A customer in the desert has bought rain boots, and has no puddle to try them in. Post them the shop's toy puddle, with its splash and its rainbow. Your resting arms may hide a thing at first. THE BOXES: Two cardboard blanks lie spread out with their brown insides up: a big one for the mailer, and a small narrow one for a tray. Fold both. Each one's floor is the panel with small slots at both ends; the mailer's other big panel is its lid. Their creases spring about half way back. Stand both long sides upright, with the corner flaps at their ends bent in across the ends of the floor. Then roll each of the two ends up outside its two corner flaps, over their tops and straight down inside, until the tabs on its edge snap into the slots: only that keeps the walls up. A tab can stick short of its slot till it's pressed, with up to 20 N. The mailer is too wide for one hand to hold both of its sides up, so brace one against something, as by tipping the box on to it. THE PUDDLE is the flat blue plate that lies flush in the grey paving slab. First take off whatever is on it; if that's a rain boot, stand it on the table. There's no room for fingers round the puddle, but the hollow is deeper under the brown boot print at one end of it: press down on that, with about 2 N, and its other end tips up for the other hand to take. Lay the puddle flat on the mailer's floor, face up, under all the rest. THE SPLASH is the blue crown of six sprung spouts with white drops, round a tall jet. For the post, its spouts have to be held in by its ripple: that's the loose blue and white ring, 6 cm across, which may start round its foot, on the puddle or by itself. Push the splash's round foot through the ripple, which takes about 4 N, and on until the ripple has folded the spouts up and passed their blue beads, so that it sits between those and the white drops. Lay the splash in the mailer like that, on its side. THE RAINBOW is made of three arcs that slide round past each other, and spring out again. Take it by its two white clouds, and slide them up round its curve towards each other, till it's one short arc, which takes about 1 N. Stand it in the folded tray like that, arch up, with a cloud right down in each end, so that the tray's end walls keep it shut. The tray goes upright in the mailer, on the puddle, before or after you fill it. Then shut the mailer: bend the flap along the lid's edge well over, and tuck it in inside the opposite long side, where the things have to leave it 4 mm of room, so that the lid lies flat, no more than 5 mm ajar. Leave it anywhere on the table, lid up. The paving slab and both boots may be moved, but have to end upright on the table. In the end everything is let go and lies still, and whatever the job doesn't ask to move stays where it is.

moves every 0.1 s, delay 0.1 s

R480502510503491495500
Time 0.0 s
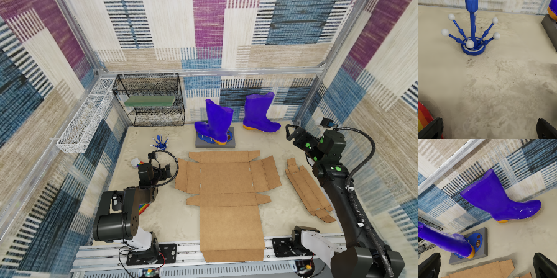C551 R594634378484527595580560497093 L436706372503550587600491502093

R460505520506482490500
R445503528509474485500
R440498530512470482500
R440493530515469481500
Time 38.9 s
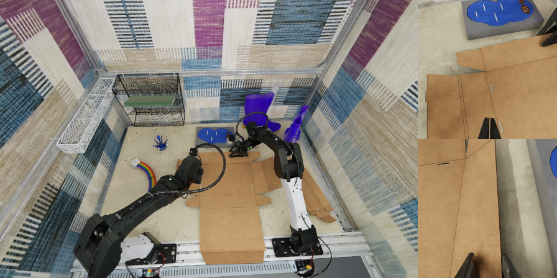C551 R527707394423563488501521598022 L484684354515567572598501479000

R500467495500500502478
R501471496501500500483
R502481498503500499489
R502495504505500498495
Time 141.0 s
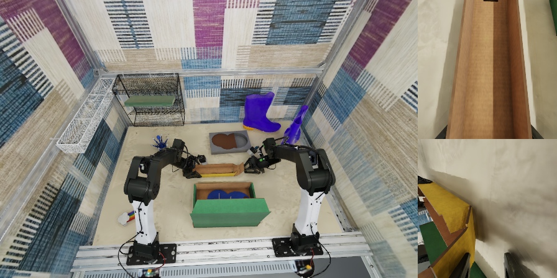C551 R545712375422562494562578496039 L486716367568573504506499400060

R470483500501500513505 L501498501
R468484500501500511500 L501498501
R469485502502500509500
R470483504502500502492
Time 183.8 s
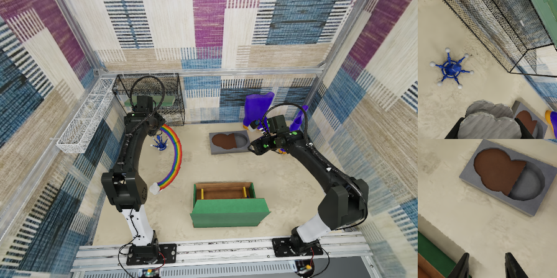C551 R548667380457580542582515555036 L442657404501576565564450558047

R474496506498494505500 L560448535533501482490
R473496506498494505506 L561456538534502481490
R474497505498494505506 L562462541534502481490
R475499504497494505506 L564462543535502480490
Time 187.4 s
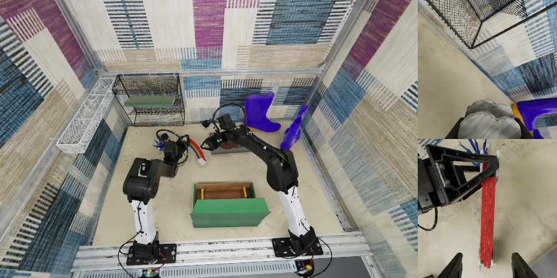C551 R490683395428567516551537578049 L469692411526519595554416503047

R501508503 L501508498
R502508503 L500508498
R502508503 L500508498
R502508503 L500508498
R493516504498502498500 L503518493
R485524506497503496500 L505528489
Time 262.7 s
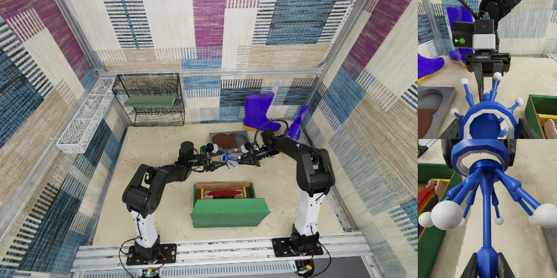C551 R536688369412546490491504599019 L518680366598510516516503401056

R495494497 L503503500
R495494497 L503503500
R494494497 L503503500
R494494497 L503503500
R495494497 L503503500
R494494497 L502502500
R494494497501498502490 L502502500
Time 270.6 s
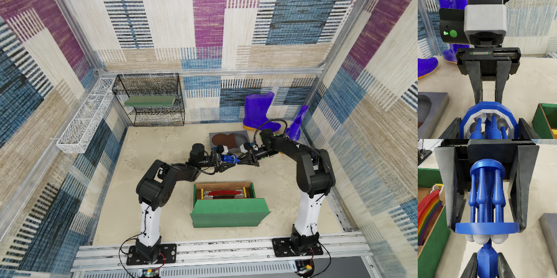C551 R534685368411544488488504599019 L530686368598510515514502401055

R502503503 L496502503
R502503503 L496502503
R502503503 L496502503
R502503503 L496502503
R502503502 L496502503
R502502501 L497501502
R502502501 L498501500
R502501501
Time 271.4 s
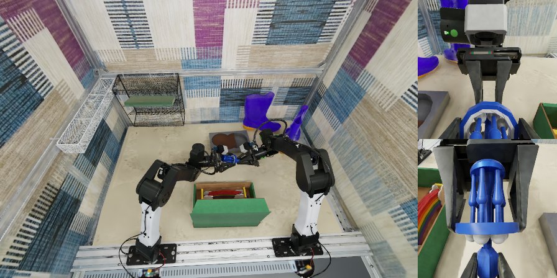C551 R534686368411544488488504599019 L530686368598511515515502401056

R502501501
R502501501
R502501501
R502501501
R502501501
R502501501
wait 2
L495493500
L491487500
L491487500
L493486499
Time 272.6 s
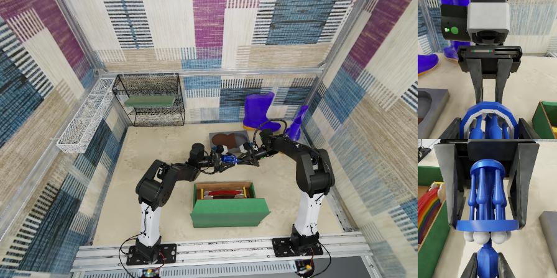C551 R534686368411545488488504599019 L529687368598512515515500401056

L496486498
L496486499503500499490
L496486499504500499490
L497486499504500499490
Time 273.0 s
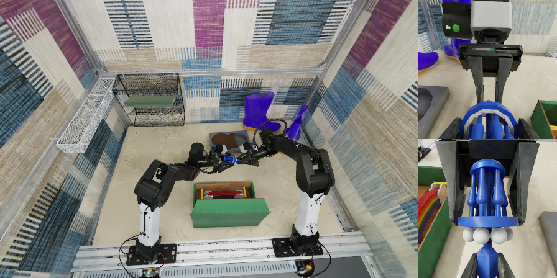C551 R534686368411545488488504599019 L528687368598513515515498401056

L497486499504500499490
L497486499504500498490
L497486499504500498490
L497486499504500498514
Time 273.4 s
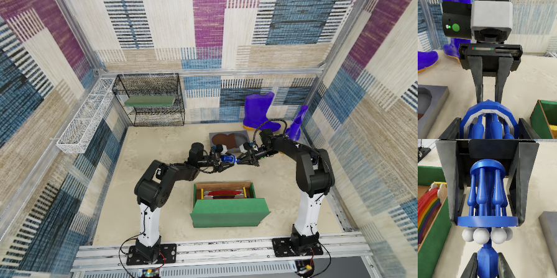C551 R534686368411545488488504599019 L528687368598513515515498401056

L497486499504500498512
L497486499505500498510
L499482499506501498500
L501480498507502497500
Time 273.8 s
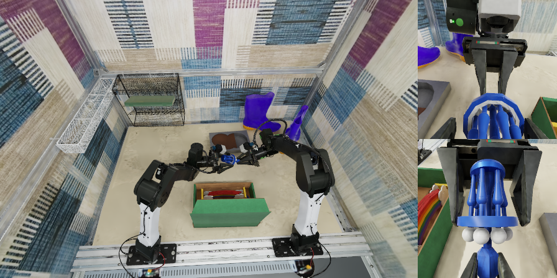C551 R534686368411544488488504599019 L527688369597515517518496402067

L501479497507502497500
L501478498507502497518
L501478498507502496518
L502477498508502496510
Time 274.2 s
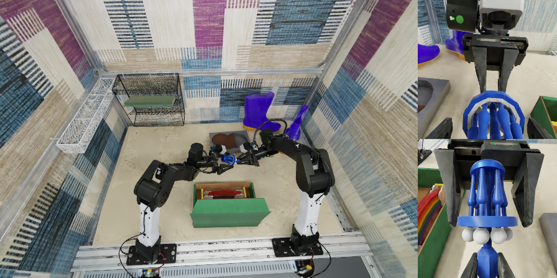C551 R534685368411544488488504599019 L527689369597516517518495402084

L502477498508502496500
L502477498508502496500
L502477498508502496500
L482474495508502496500
L462471492508502496500
L447467489509503496500
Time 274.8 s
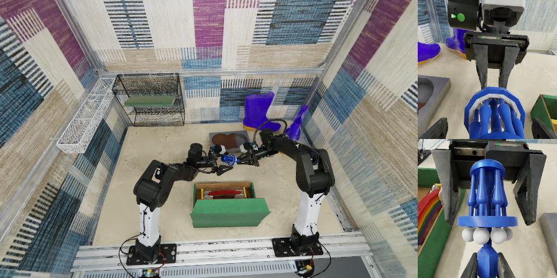C551 R534685368411544488488504599019 L524690368597516518519494402084

L445461486511505496500
R494477503498501491490 L462440484518508502500
R489453505496502482490 L476423482523510508500
R486448487494503473490 L495410472531511515500
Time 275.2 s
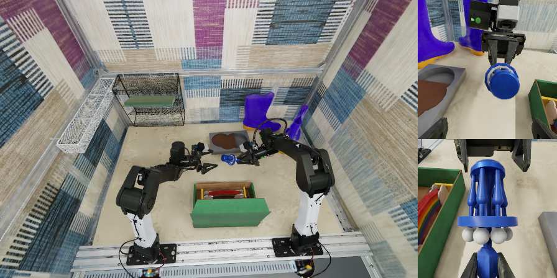C551 R534683370412547488489504599019 L506682368596517522523497403084

R485457460490504468490 L507407461536511520500
R493485432486506467490 L510424446535509524500
R500502427487507469490 L510440438533507527500
R505514430490508473490 L505453432532505528478
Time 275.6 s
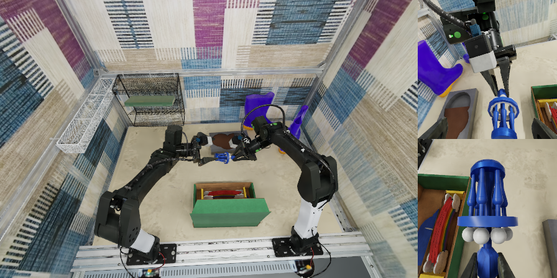C551 R525670360427567486490510599019 L507653360594527522512534407084

R505518436492508475490 L501456430533504529478
R503519440495507479490 L499460425533503527466
R501518442497507482490 L497462425533502526477
R502519444499507484490 L494469426532500523468
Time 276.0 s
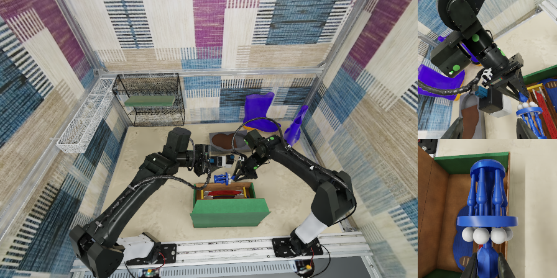C551 R525677334447582479496522597019 L511638333584547527490563423041

R501518447500507486490 L492471430531498522480
R500523454501507489490 L492478434530496519476
R499527461502507491490 L493480439529494517486
R499536480503507494490 L493485442528492515486
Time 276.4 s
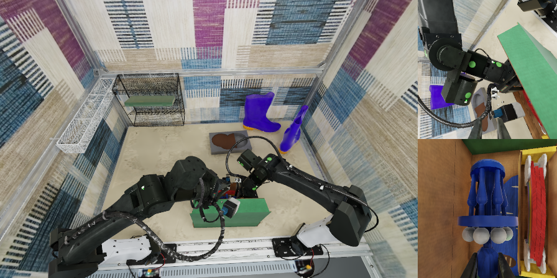C551 R525685314459588476500526597019 L514633305575557534465577446006

R497541495504506497490 L493485445526489511494
R496541507505505500490 L493506459521488506500
R494539510505504502490 L492526472516488502500
R493531510505503503490 L489545492509489498500
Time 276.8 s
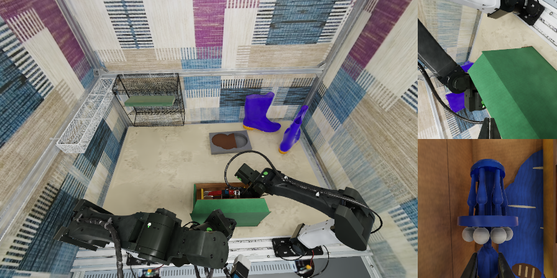C551 R526697310462590477504526596019 L515636284567560544451580465000

R493523510505502503490 L492552498504492494500
R493516510505501503490 L497554505499494489500
R495515510505501502490 L505551507496495485500
R497512507504501501490 L511552508495494483500
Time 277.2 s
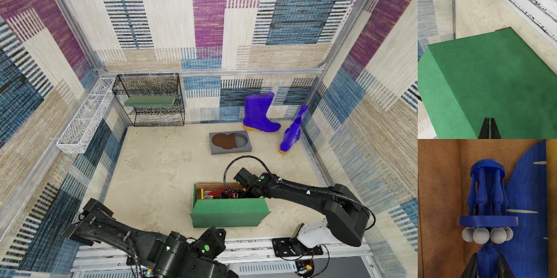C551 R525704312461589479504525597019 L509665285557561555445578470000

R499508505503501500490 L516554509495494483500
R499505505503501500490 L518557508495494483500
R500504504 L519557508495494483500
R500504503 L521550506496495483500
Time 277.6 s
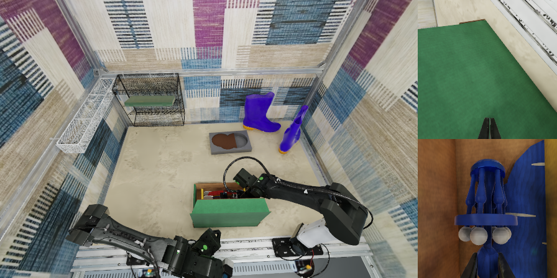C551 R524705312460589479504524597019 L507688290553561559447578467000

R501504503 L522543504496496482500
R501504503 L523520505496495481500
R501504503 L522503507496495481500
R501504503 L522492508497494482500
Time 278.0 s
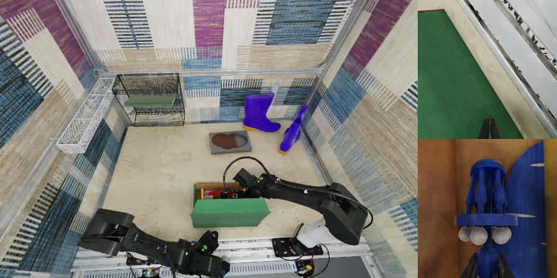C551 R524705312460589479504524597019 L506709293549561562449578463000

R501504503 L517494509498494485500
R501504502 L513495505498496489500
R501503502 L511492502498498490500
R501502501 L512488499498499490500
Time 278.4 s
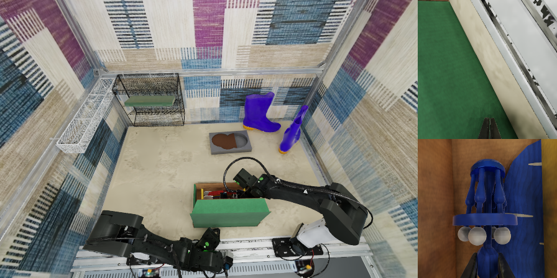C551 R524706313460590481504523597019 L508711296550558564456581460000

L511488498498500491500
L509489498499500492500
L509490498499500492500
L509490498499500492500
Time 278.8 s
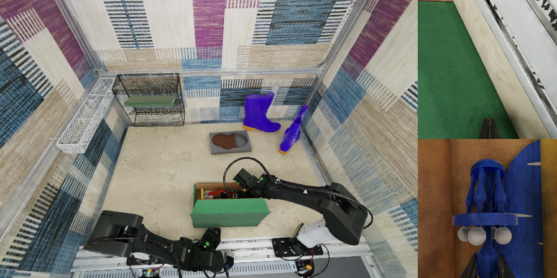C551 R524706313460590481504522597019 L509710296551558564458581460000

L509490498499500492500
L509490498499500493500
L508490498499500493500
L508490498499500493500
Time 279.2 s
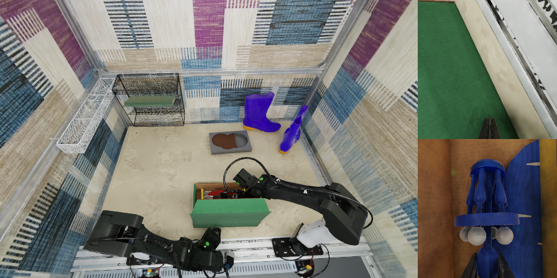C551 R524706313460590482505522597019 L509710296551557564459582460000

L508490498499500493500
L508490498499500493500
L508490498499500493500
L508490498499500493500
L507491498499500494500
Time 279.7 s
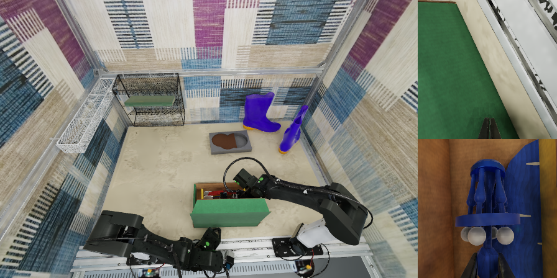C551 R524706313460590482505522597019 L509710296552557564459582460000

L506492498499500495500
L504494499499500496500
L503495499499500497500
L503495499
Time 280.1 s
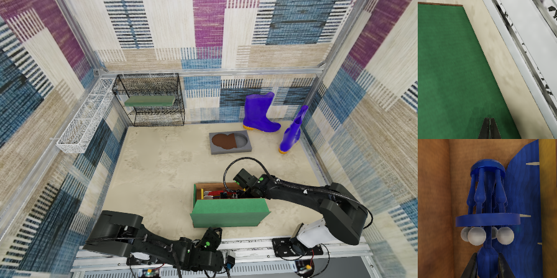C551 R524706313460590482505522597019 L510709296553556564462583460000

L503496499
L502496499
L502496499
L502496499
L502497499
L502497499
L502497499
L502497499
L502497498
L502497498
R500500500500500500508 L502497499
L502497499
L502497499
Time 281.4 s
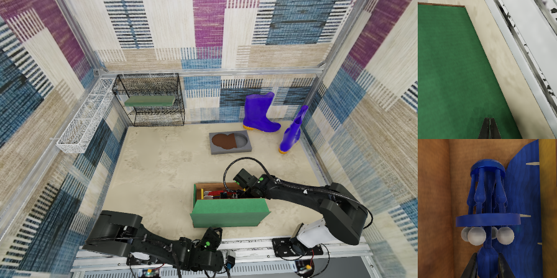C551 R524706313460590482505522597019 L510709296553555564462583460000

L502497499
L502497499
R500500500500500500514 L502497499
R500500500500500500513 L502497499
R499500500500500500508 L502497499
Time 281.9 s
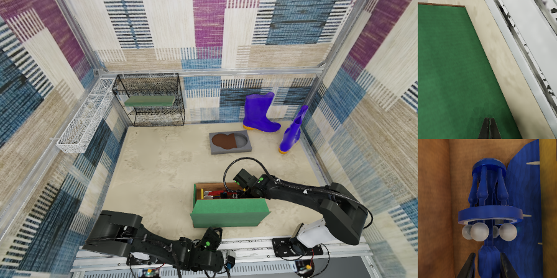C551 R524706313460590482505522597031 L510709296553555564462583460000

L502497498
L502497498
L502497499
R499474502 L502497499
R498449503 L502497499
R498436513 L502497499
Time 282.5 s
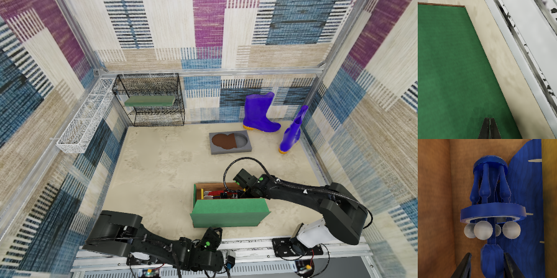C551 R525705313461590481505523597031 L510709296553555564462583460000

R499435520 L502497499
R504441523501500501500 L502497499
R506444521500499500500 L502497499
R501440519503499502509 L502497499
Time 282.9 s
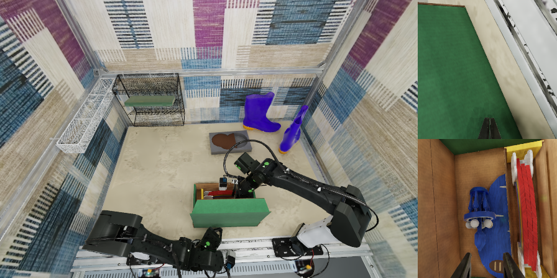C551 R523682323458590487508519598031 L510709296553555564462583460000

R498437517505499504509 L502497498
R495433512508500506512 L502497498
R493432510509501507508 L502497499
R490432507511503507513 L502497499
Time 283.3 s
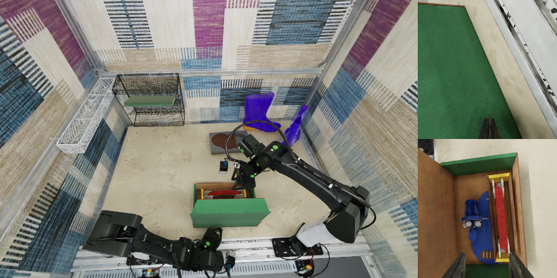C551 R520661329451587495508511599047 L510709296553555564462583460000

R488431506513505508510 L502497499
R486427499516507510518 L502497499
R485422493518508512513 L502497499
R484432479522510515522 L502497499
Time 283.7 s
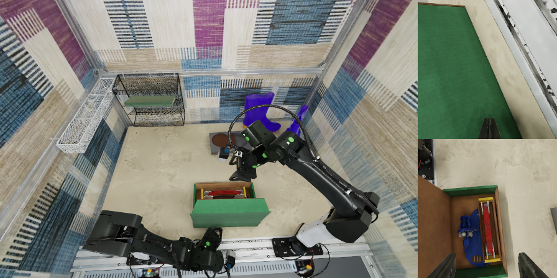C551 R515639330443581510512496599068 L510709296553555564462583460000

R483441468526513518516 L502497499
R485460456527514520514 L502497499
R484470456528517523506 L502497498
R483485462525519523500 L502497498
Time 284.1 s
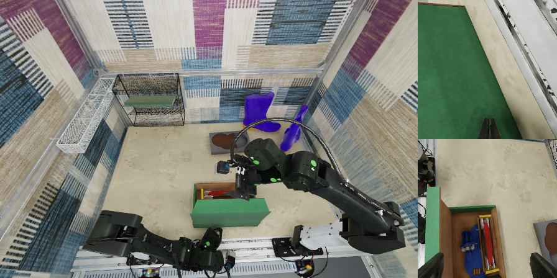C551 R511631309434569528513475596089 L510709296553555564462583460000

R482493468522520523500 L502498499
R487495487515519521500 L502498499
R492494502510518519500 L502498499
R494490512506515518500 L502498499
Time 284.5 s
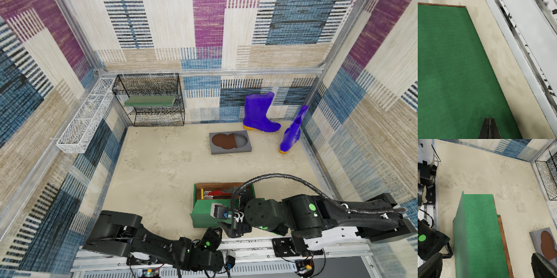C551 R507640296431558544522460589089 L510709296554555564463583459000

R493490509504511517500 L502498499
R493486504502506515500 L502498499
R495481503501505513500 L502498499
R497477503501504512500 L502498499
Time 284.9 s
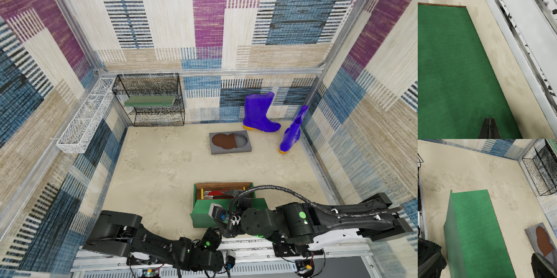C551 R505643297431553550530458586089 L510709296554555564463583459000

R498478502501503511500 L502498499
R499479502500502510500 L502498499
R499481502500502509500 L502498499
R499481502500502509500 L502498499
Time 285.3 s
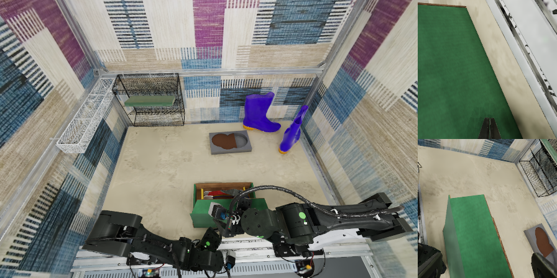C551 R505642297431551551532459585089 L510709296554555564463583459000

R499482502500502509500 L502498499
R499481502500502509500 L502498499
R500482502500502508500 L501499499
R500482502500502508500 L501499499
R500482502500502508500
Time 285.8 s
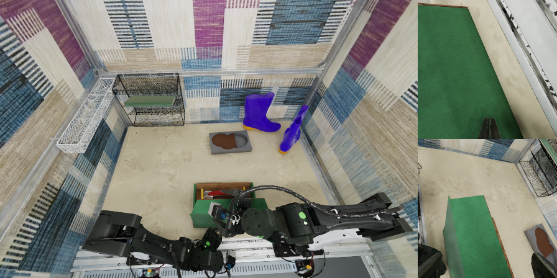C551 R505641298430551551532459585089 L511708296554555564463584459000

R500482502500502508500
R500482502501502508500
R500482502501502508500
R500483502501502507500
R500485501500501507500
R499486501500501506500
R499486501500501506500
R499487500500501506500
R499487500500501506500
R499486501500501506500
R499487501500501506500
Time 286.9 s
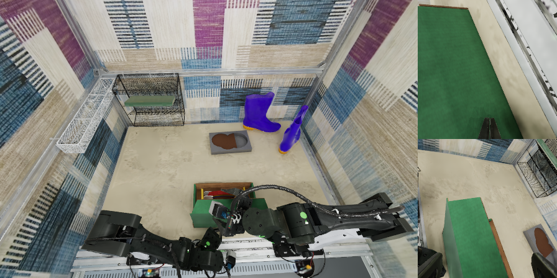C551 R505640298430550551533459585089 L511708296554555564463584459000

R499487501500501506500
R499487501500501506500
R499487500500501506500
R499487500500501506500
R500488501500501505500
R500489501500501505500
R500489501501501504500
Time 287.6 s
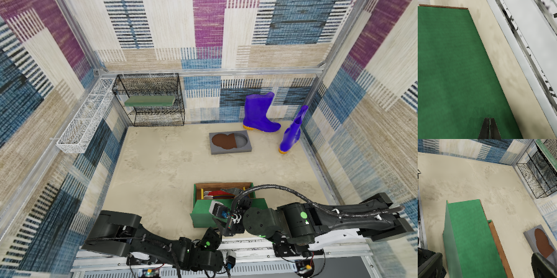C551 R505640298429549551534460585089 L511708296554555564463584459000

R500489501501501504500
R500490501501501504500
R500490500500501504500
R500490500500500504500
R500490500500500504500
R500490500500500504500
R500490500500500504500
R500490500500500504500
R500491500501500503500
R499493500
R499496500
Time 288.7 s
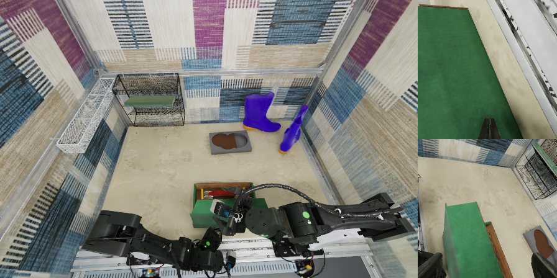C551 R505638298428547551536461585089 L511708296554555564463584459000

R499497500
R499497500
R500503498
R501508497500501500500
R502516499
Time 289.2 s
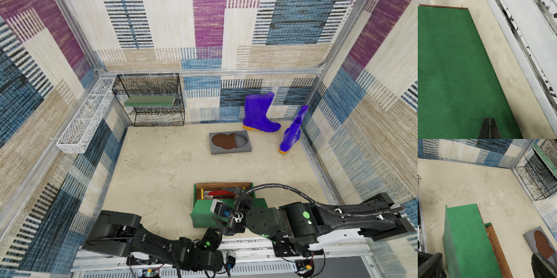C551 R505637297427546551536462585089 L511708296554555564463584459000

R502523502
R501526507
R499523511500502499500
R498521513499501499500
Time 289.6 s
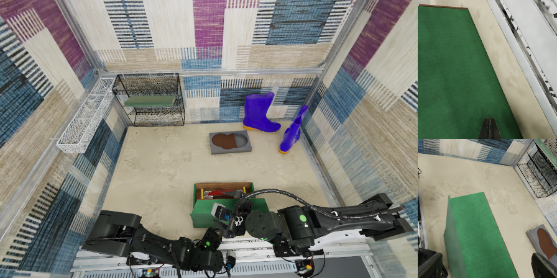C551 R506644298429547552536461585089 L511708296554555564463584459000

R497520511
R497524508499498498500
R497532504498497495500
R496542499496497492500
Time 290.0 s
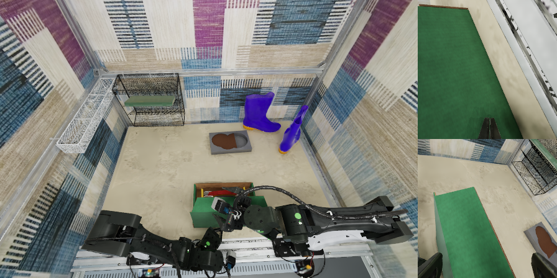C551 R506647303429545555540462583089 L511708296554555564463584459000

R495547495495496490500
R497553493494496488500
R499559492494497485500
R505552491493493481488
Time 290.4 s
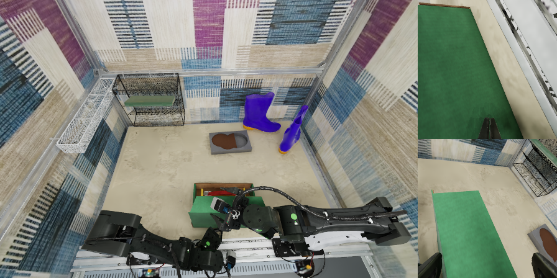C551 R504649303427543553540465585090 L511708296554555564463584459000

R510545489492489477488
R515538489492485474480
R518534488492481471486
R518531493494482474486
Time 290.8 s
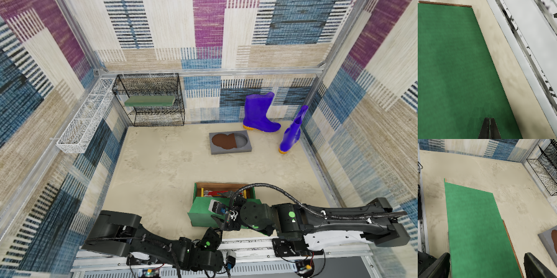C551 R504652301426551543530467590071 L511708296554555564463584459000

R518528498497484478492
R515526501499485483493
R515525505501487484495
R514523506502488486494
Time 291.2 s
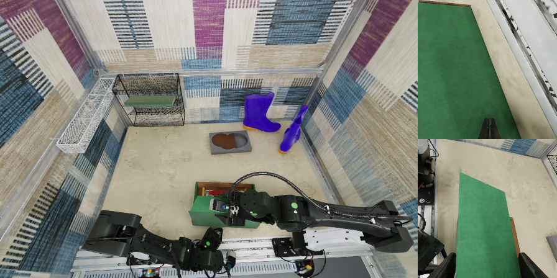C551 R505653302426559531516470594062 L511708296554555564463584459000

R513521507503488486495
R512521505503490487505 L500499501
R511521503503493487500 L501498502
R509529509495495488500 L501497503
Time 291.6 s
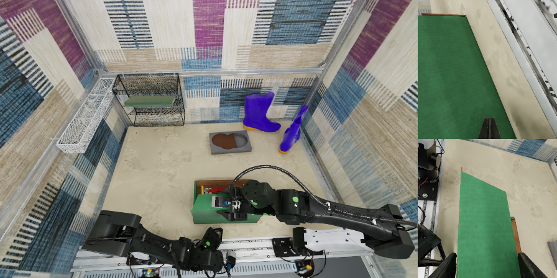C551 R506654304424560525507470595060 L511708296555555564464584459000

R508537518487496488500 L501497504
R508540525481496488500 L501497504
R508543525477495488500 L501498504
R510545521475494487500 L501498504
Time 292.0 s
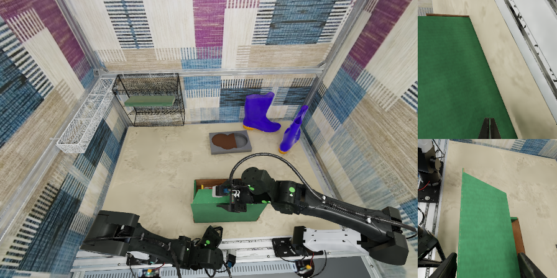C551 R506654311423561517507482598060 L511707297554554564465584458000

R510548517473493487500 L501498504
R510552513473493487500 L500502504
R511555510472492487500 L499505504
R511557506472492487500 L499506503
